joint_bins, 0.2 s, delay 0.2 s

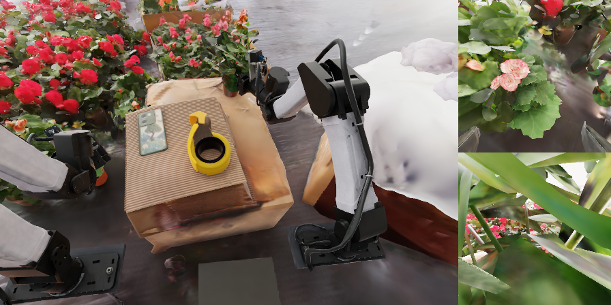R joints 12 143 78 70 -25 2, 588 -118 353, 80 60 9, 60 -80 0, 41. L joints -4 98 15 41 -31 -27, 313 377 247, 67 48 -57, 60 -80 3, 89. Camera -77 -1 790, 57 -11 -82, -11 -99 5

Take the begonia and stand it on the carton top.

128 128 128 128 128 128 103 130 136 128 138 129 130 253
